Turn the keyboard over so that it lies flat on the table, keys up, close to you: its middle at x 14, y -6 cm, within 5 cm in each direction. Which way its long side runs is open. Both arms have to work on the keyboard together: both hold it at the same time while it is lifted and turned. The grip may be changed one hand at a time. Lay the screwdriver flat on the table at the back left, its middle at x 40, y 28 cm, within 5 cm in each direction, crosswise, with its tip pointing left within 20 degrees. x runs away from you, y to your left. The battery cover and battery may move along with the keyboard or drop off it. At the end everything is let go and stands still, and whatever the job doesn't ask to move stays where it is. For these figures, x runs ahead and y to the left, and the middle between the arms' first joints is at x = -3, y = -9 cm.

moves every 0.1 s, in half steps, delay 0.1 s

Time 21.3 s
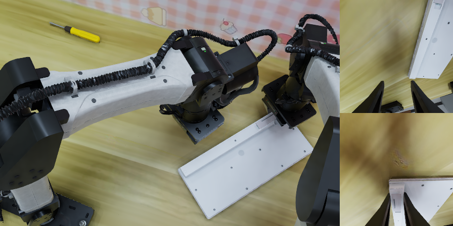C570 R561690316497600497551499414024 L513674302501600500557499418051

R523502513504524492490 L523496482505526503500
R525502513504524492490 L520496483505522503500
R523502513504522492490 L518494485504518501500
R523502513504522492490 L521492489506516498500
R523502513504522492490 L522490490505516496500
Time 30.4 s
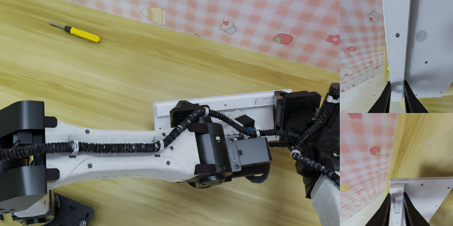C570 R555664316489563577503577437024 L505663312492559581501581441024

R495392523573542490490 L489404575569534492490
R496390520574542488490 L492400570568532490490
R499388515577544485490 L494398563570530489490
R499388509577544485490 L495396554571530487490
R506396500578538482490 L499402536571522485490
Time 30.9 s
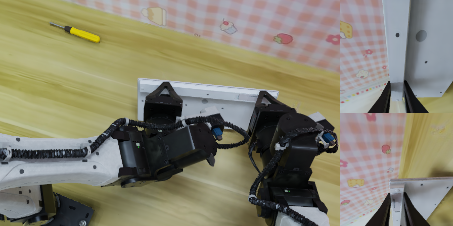C570 R547663315506541591494591459024 L497663322512535593493594466024

R507406496578530482490 L502410518570518483490
R514420497564522485490 L506426511558512485490
R520430502551518483490 L511442509545506483490
R522434508539514483490 L513448508534502482490
R520442510533510485490 L509456509525500485490
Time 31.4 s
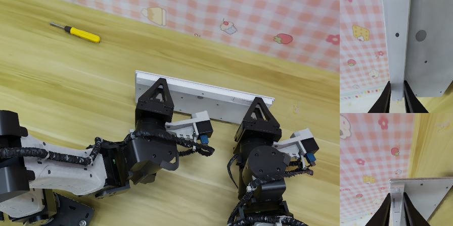C570 R545665314516520597494598480024 L496664324520513597493599488024

R520450508527510487490 L509462508519500487490
R517458507523510488490 L508472506515500487490
R519466506520510489490 L508478506511500488490
R518474504514510491490 L508486506505500490490
R518480504508510493490 L510490505502500493490
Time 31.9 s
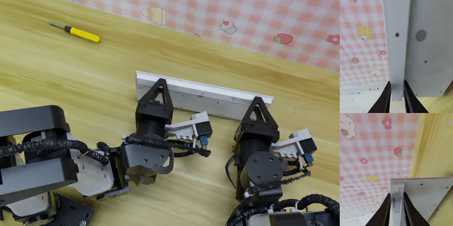C570 R545665314516514598496599487024 L496665324520508598495600492024

R518486504504510492490 L510494505500500494490
R518490504502510493490 L509498503498502494490
R520496502500510494490 L510504505496502495490
R520502502498510494490 L510508505495502497490
R520508502496510495490 L512512504495502497490
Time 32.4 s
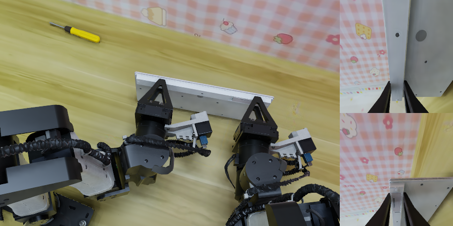C570 R545665314516513598497599487024 L496665324519509598496600492024

R518508503497510497490 L513510502495504497490
R520506502495510497490 L515508501
R520506502496510499490 L516504503
R519506500496510499490 L516502503
R519506500496510499490 L516502503
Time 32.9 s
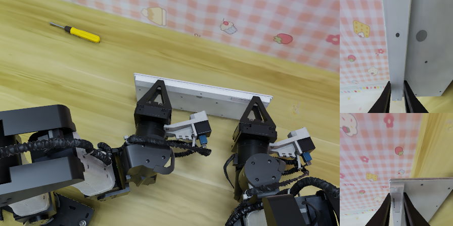C570 R545665315515512598498599488024 L495666324518510598498600490024

R522506501496510499490 L516502503499506503490
R522506501496510499490 L516502503499506503490
R521506499494510500490 L516502503499506503490
R521506499494510500490 L516502503499506503490
R522506501494510500490 L515502501499506503490
R519506500496510499490 L515502501499506503490
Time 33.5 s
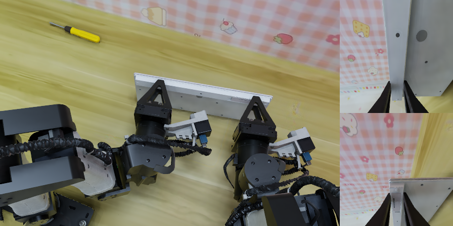C570 R545665315516512598498599488024 L495667325518510598498600490024

R517504501496510499490 L514502497
R517502501496508499490 L511502496
R515502499496508499490 L511502496
R515504499497508499490 L508502497
R510504499497506499490 L505502496
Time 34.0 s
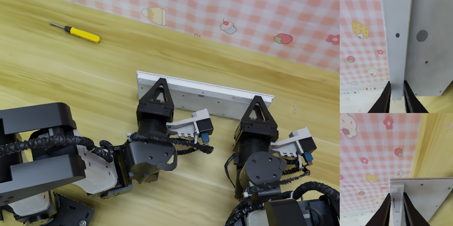C570 R546665315517513598498599487024 L496667325518510598498599490024

R510504499499506498490 L505502496
R510502499499506498490 L505502496
R510502499499506498490 L505502496
R510502499 L505502496
R510502499499506498490 L503502497
R510502499 L505502496
R510502499 L503502497
R510502499 L503502497
R510502499 L503502497
R510502499499506498514 L503502497
R510502499499506498513 L503502497
R510502499497506499528 L503502497
R494494502501498502516 L503502497
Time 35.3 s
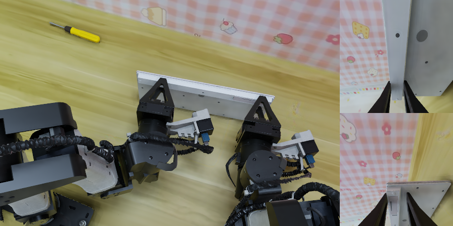C570 R549668314523517596498599483043 L496667325518510598498599490024

R487490504493492504525 L503502497
R483484506488488508517 L503502497
R481482506477486512509 L503502497
R475480513472482516500 L503502497
R466490513463478521500 L503502497
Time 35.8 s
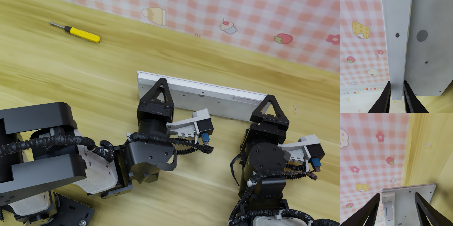C570 R552667313526530592496595470068 L496667325518510598498599490024

R463504508455474523500 L501500497
R459512503449474525500 L501502497
R458510501450474527500
R456504502453476529500
R458498501455478530500
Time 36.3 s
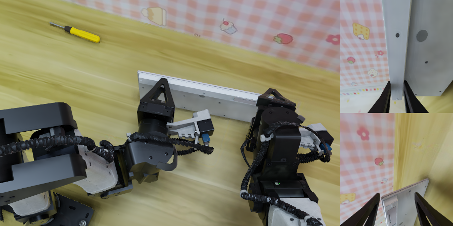C570 R552669314519560577490580440068 L497667325519510598498599490024

R456496502458478531500
R457502504456480532500
R458508501454480532500
R458506501454482532500
R458500501454484534500
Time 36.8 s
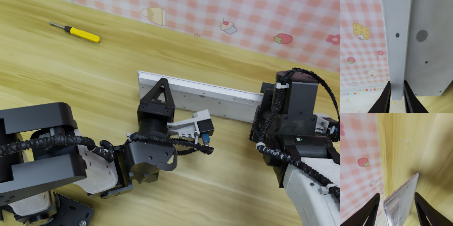C570 R552669315508583555484556419068 L497667325519510598498599490024

R458498501454486534500
R458498501455486536500
R459500497455486536500
R458500495455488536500
R458500495454488534500
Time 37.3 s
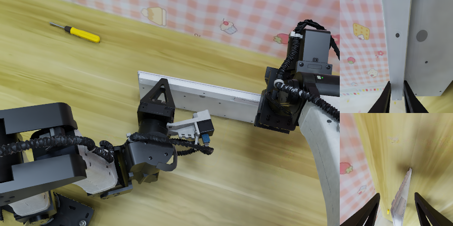C570 R552669316497596528478526406068 L497667325520510597498599490024

R458498493453488535492
R460498492453490537492
R458498489455492536488
R460498486457494535492
R457498485468494530489
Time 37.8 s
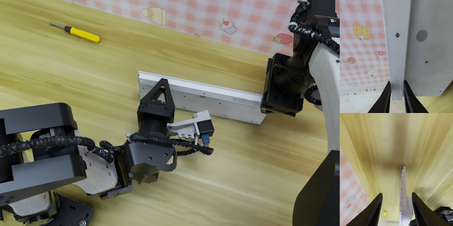C570 R552670318486599500478497403054 L497667325520510597498599490024

R460496486481494525493
R460496486491496522500
R463494496498496520500
R464496506502496518500
R466496507502496518500
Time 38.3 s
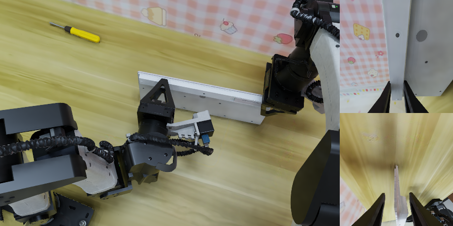C570 R551670315482598491479487403047 L497667325520510597498599490024

R469496508501498516489
R475496506503498514489
R483500506501500510494
R489502504
R494502502
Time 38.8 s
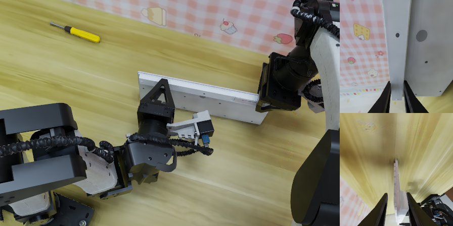C570 R548669316475596491480486403037 L497667325520510597498599490024

hold
R501500502502500499463
R501500502501500497463
R502500506503500497482
R503500508504502499481
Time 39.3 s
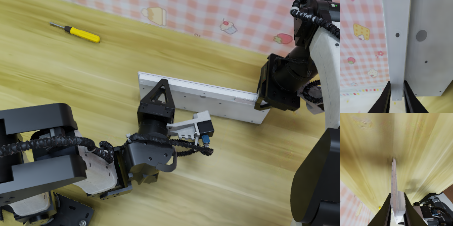C570 R547670315474596490481485403020 L497667325520510597498599490024

R503500508504502499481
R501500508
R501500508
R503500508
R503500508
R503500508
R501500508
R503500508
R502500506
R501500504
hold
R501500504
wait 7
L496498501500498500514
L498496501500498500512
L498498501498498501527
L490490508498492494516
L488488508489492493525
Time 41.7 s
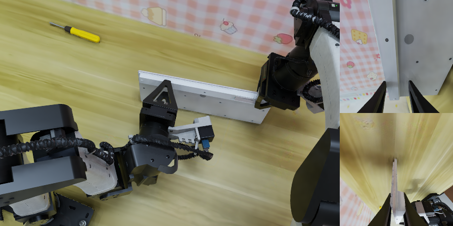C570 R548670316474596491481486403020 L498669323524515596490599487051

L487482511482490489517
L487482513472490491509
L491482516463488491500
L490486520456488494500
L485492520453488497500
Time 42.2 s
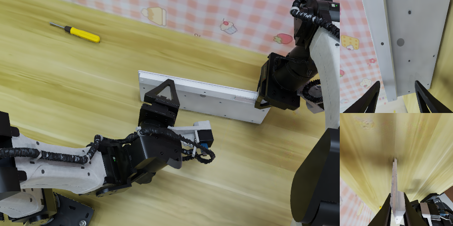C570 R548670316475596491481486403020 L499669322529534589487594468067

L485496518451488499500
L486494515451490499500
L487488517453490499500
L486490515451490499500
R498500494 L484494516450490502500
